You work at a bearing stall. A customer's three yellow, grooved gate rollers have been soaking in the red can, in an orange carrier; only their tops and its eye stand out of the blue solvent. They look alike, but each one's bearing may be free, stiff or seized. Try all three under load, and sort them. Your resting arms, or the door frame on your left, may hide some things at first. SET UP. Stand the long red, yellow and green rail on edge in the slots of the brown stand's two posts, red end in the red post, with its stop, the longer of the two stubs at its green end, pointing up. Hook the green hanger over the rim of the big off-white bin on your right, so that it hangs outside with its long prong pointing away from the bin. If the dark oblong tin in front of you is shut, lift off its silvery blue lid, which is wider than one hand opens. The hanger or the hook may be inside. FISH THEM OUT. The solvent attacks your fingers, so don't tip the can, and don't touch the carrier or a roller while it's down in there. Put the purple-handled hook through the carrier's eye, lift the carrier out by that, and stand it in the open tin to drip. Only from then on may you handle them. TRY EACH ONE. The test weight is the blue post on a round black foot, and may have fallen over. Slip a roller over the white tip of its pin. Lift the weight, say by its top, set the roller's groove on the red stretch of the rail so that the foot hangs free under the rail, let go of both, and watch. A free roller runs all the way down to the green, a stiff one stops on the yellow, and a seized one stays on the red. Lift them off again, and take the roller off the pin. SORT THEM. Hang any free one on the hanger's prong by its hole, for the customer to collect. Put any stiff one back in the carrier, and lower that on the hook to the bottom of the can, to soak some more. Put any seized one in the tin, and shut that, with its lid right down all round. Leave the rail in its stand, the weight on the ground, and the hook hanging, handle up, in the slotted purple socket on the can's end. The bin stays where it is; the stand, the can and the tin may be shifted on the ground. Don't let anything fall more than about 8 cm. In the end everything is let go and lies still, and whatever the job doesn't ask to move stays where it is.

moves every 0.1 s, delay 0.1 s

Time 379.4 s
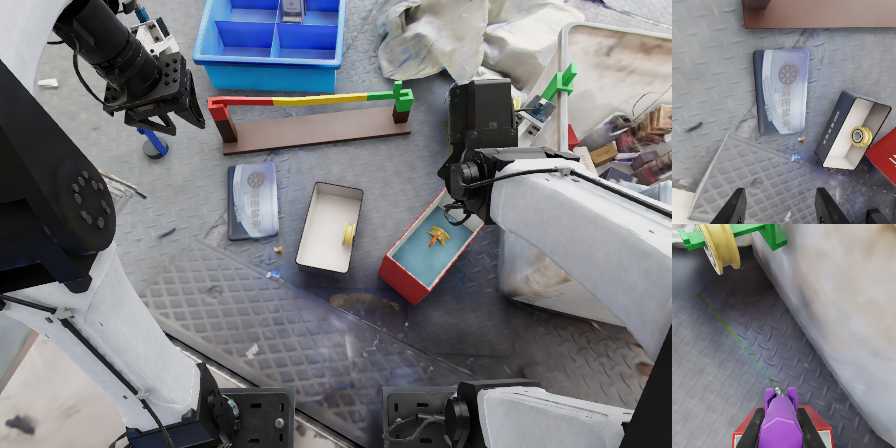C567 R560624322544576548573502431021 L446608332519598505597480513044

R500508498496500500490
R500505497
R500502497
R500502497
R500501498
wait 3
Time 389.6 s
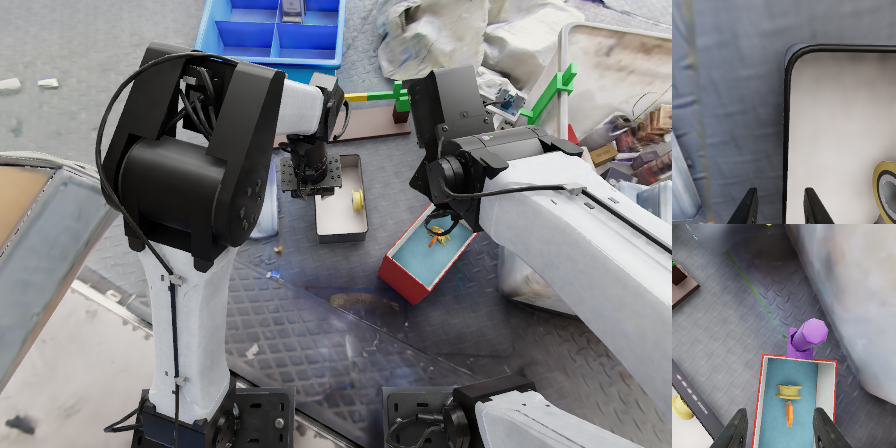C567 R544617315533583545582498443042 L490655328499600501600501510030

R466517504492491507500 L491462505505501497500
R466519505492490507500 L481476505503501496500
R460522508491488507500 L472485504501501495500
R465520507493490507500 L477487503501502496500
R464520506493489507500 L478489506504503495500
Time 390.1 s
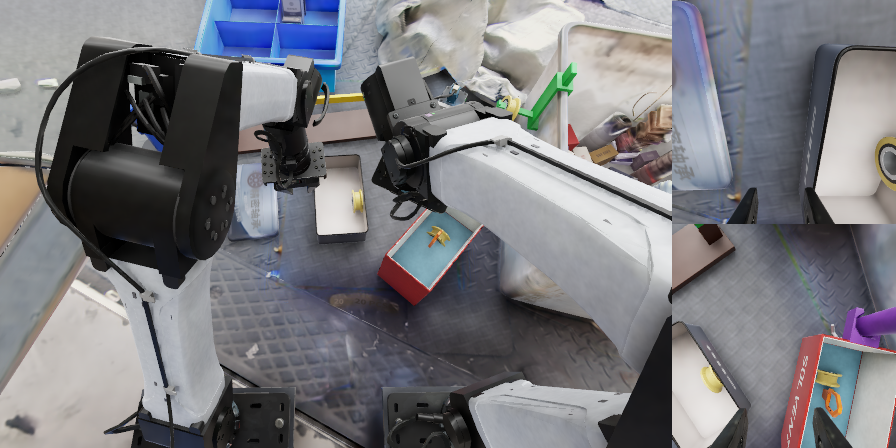C567 R531623319523588541589499454042 L483648328502600501599498513030

R463521506492488507500 L478491509506504494500
R458524507491486507500 L474494511507504494500
R467520503492489506500 L480491514508503495500
R467519501492489506460 L479496512507504495500
R466520501492489507460 L478502508505505495500
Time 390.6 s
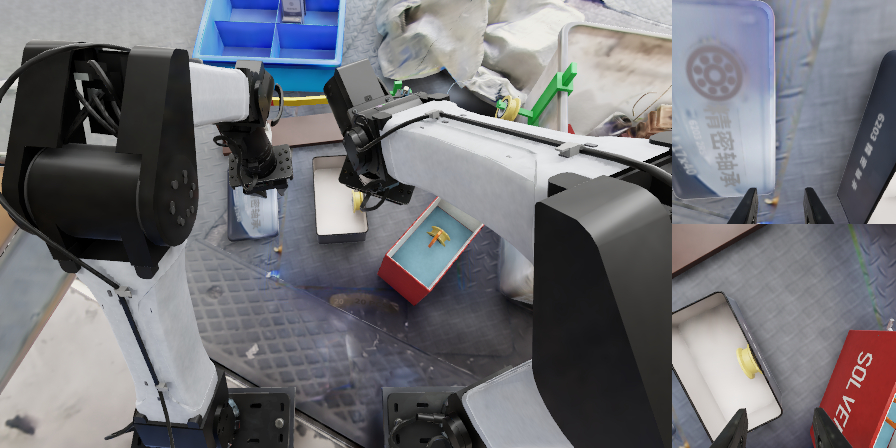C567 R518631323512593536594501466021 L470650328507600500599493515030

R460524503491487508480 L472509504503504494500
R468521500491489506500 L476508503503503496500
R468522498490488506500 L474509504503504495500
R465522499490487507500 L472507506504505495500
R461526498489486507500 L468506510506505494500
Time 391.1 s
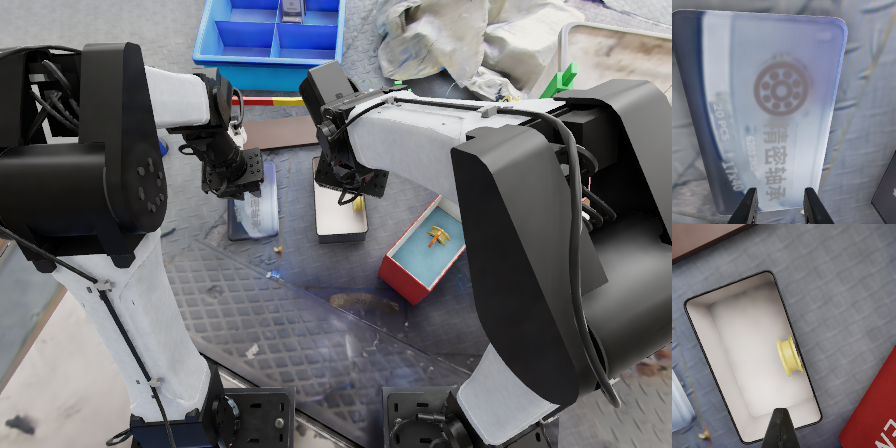C567 R505638326502595530597505478000 L458654327513599501598487515030

R459530495487485507500 L461505508505503495470
R459530494486485507500 L460504508505503495470
R462528494486485507500 L464502508505504496489
R462528494486485507500 L479500508504505497500
R465528492485485506500 L492497507503505498500
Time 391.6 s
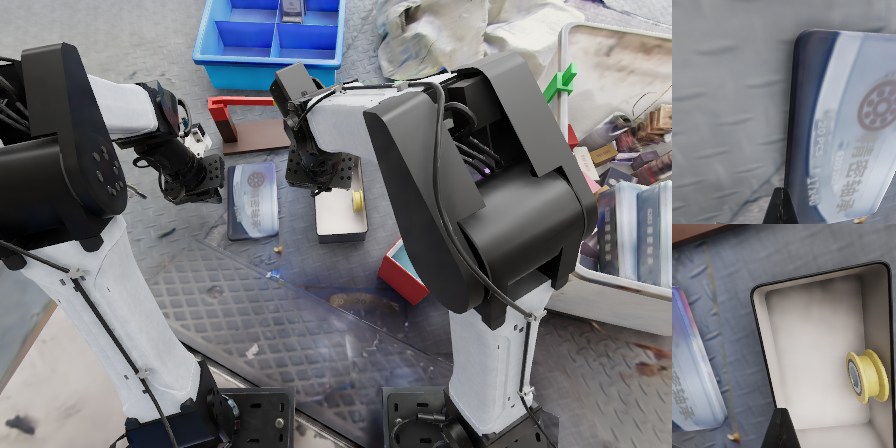C567 R490647330490598520599511493000 L441658327518598504597482518000

R467527491485485505500 L502495507503505498500
R476521487487488504500 L505495508503504498500
R481517487488490504500 L504495508503504499500
R484514488489491503500 L503495508503503499500
R484514491490492503500 L503496507502503500500
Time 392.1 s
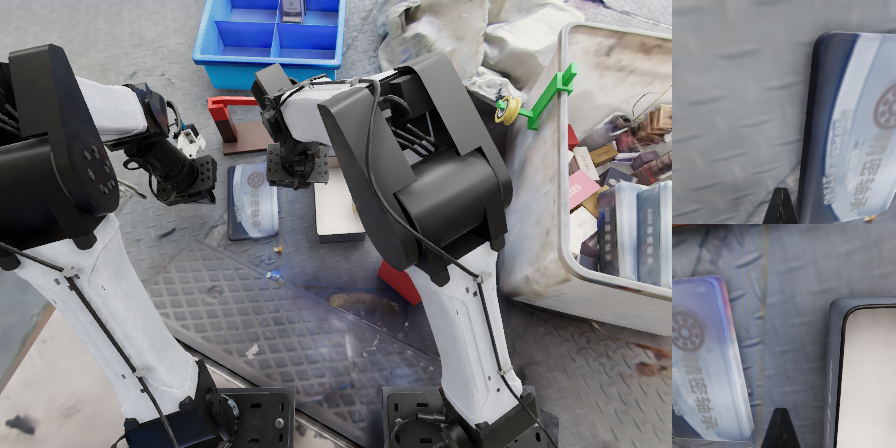C567 R480653334484598511599516504000 L441657327519598504597480515000

R487514489490493503500 L503497505
R490514486490493502500 L502498503
R492513485490494502500
R492512486491495502500
R492512486491495502500
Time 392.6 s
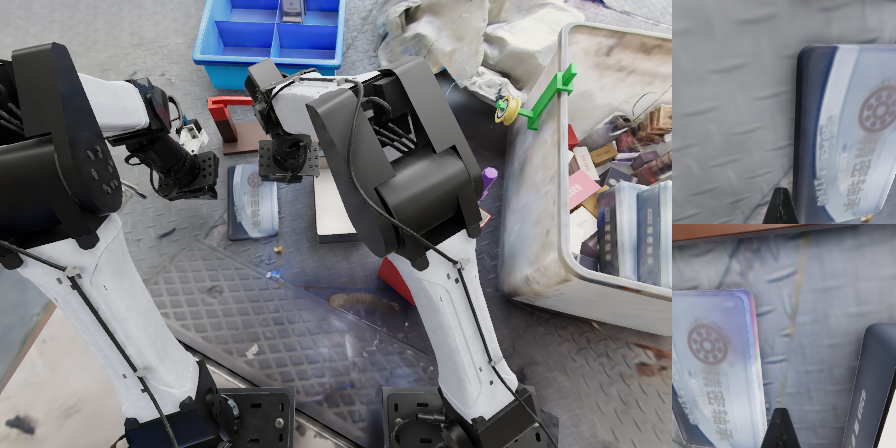C567 R476655336480598508598519509000 L442656329519598505597480513000

R492512487491495501500
R493512486491495501500
R496511484491496501500
R499509482492497500500
R500509483492497500500
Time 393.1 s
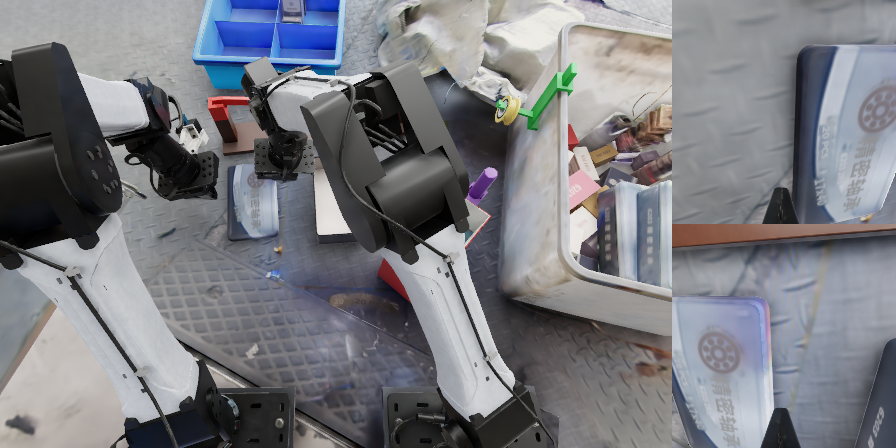C567 R473656337479598505597520511000 L442656329519598505597480513000

R500509484493497500500
R499508484493497500500
R500508486494498500500
R500506489495499500500
R500503494
